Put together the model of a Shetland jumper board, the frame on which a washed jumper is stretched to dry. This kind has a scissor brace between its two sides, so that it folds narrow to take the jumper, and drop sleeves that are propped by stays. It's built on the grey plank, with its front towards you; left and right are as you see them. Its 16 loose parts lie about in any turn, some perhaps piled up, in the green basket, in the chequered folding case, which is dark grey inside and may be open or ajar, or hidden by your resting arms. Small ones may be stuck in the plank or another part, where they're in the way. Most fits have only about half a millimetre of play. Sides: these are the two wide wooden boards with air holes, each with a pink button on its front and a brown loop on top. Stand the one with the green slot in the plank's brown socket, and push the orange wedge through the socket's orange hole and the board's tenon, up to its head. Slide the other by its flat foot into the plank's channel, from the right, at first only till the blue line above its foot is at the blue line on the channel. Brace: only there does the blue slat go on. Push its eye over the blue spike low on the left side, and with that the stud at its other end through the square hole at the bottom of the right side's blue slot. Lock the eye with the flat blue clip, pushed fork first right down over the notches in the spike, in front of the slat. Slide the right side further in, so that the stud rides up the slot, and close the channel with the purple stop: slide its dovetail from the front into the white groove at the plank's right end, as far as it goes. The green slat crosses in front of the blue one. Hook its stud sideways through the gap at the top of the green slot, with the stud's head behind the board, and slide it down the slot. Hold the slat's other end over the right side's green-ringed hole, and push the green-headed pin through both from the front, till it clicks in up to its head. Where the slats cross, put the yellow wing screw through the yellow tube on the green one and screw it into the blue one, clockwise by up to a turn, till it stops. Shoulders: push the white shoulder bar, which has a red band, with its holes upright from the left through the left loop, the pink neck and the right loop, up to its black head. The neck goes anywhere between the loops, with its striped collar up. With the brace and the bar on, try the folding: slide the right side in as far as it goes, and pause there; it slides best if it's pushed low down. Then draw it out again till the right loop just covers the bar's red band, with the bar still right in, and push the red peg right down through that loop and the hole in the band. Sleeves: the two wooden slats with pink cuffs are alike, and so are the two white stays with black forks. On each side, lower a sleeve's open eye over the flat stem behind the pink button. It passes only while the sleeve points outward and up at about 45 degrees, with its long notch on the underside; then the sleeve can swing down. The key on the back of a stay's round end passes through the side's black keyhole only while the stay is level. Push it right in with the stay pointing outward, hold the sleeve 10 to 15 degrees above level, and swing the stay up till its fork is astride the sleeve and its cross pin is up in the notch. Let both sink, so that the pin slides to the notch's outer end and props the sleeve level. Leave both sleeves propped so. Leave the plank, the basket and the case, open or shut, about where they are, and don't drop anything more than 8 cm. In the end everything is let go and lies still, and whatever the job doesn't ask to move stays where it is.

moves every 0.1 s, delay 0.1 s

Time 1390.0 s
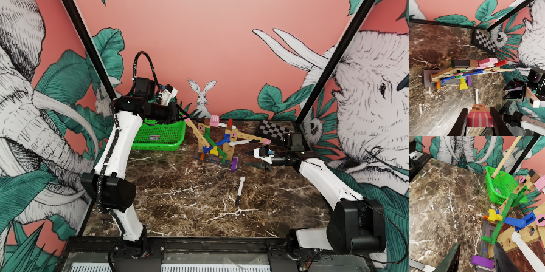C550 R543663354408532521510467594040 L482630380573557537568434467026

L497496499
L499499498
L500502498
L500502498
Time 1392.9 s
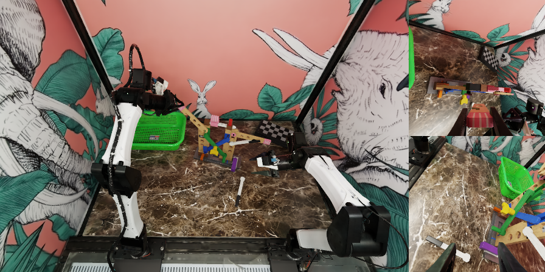C550 R547664344413548514494463593049 L476627395567557547569428489026

R496532475507489474500
R498540479506490474500
R499547485506491473500
R500549492508492473500
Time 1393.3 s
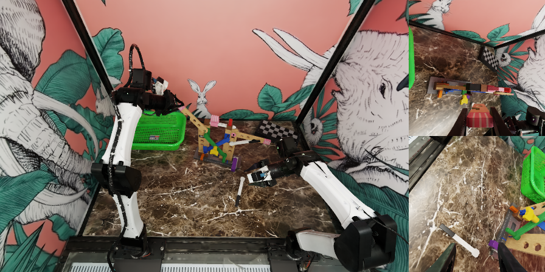C550 R543673335426567506473461588049 L476627395567557547569428490026

R501547502509492473500
R502546509509492473500
R505542516506491473500
R508541517504490473500
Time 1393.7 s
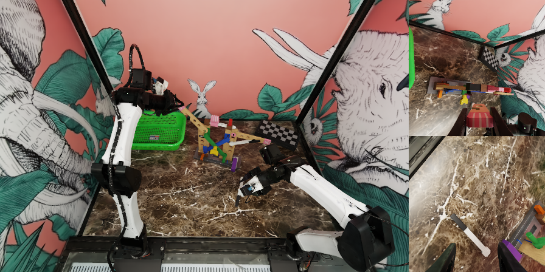C550 R542686332444583503454466582049 L476627395567557547569428490026

R510534519503488474500
R509526521503486476500
R509522520501485478500
R510522516499485479500
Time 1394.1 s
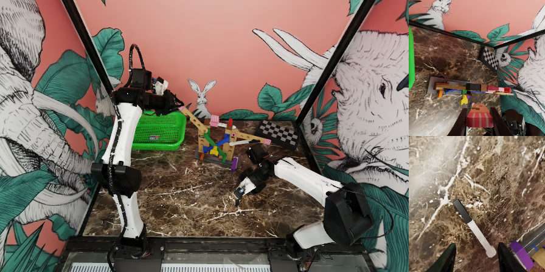C550 R543698337466594499439479576049 L476627395567557547569428490026

R509516509498489485500
R507514506498490488500
R505513505498491490500
R503514505497492491500
